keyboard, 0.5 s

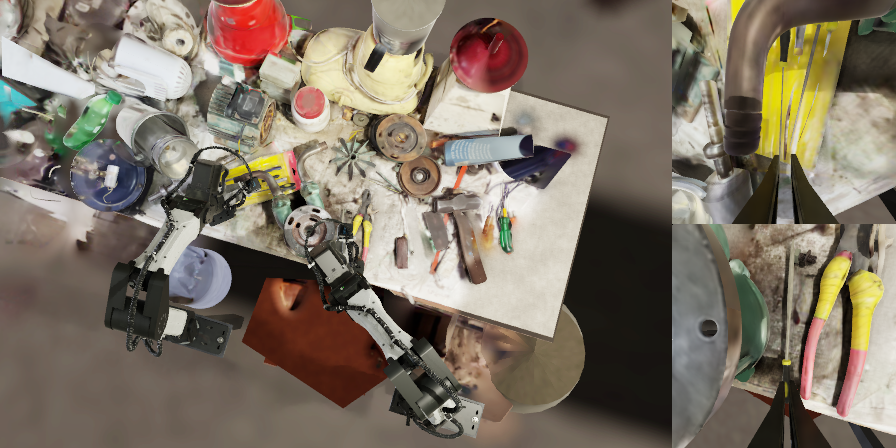R 4 1427 108, -7 93 36, 99 11 -8, 5. L -269 1419 264, 13 95 29, 40 22 -89, 12. Camera 1449, 0 99 14, 100 0 0

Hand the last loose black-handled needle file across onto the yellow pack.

R> d15 r46 s6 i1 q17 j12 x5 L> d37 r81 s47 i12 e27 j1 z13
